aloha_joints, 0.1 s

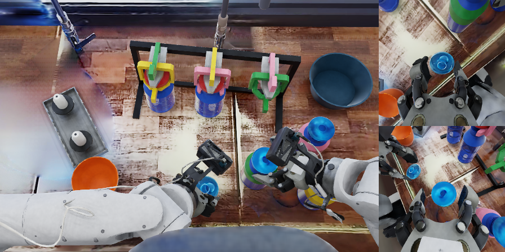R joints -74 -38 80 -122 -24 -25 58, 399 -144 137, 40 71 -58, 86 -51 -2, 84. L joints 14 -56 -4 -124 23 44 -60, 343 -14 90, 37 -36 -85, -70 -72 0, 57. Camera 166 20 893, 38 0 -92, 0 -100 0
[0.242, -0.983, -0.066, -2.156, 0.394, 0.761, -1.053, 0.48, -1.299, -0.669, 1.400, -2.126, -0.424, -0.444, 1.007, 0.70]

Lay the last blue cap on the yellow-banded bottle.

[0.308, -0.916, -0.131, -2.233, 0.457, 0.736, -0.947, 0.44, -1.198, -0.640, 1.432, -2.120, -0.245, -0.383, 1.097, 0.71]
